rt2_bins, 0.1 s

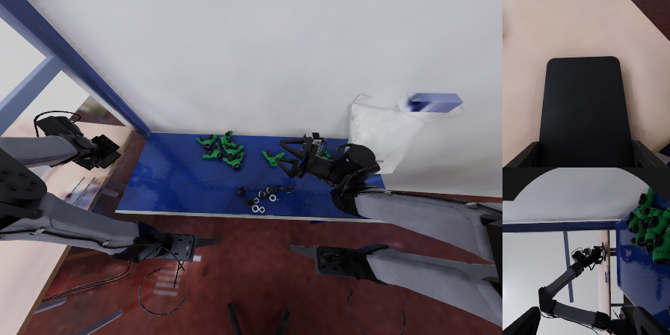R 290 -65 191, 38 92 -2, -3 -1 -100, 91. L 311 657 77, 34 60 -72, 86 -50 -1, 82. Camera 49 4 562, 44 5 -90, 8 -100 -2

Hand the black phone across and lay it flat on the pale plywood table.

0 128 128 128 128 128 128 0 131 137 126 128 128 128 143
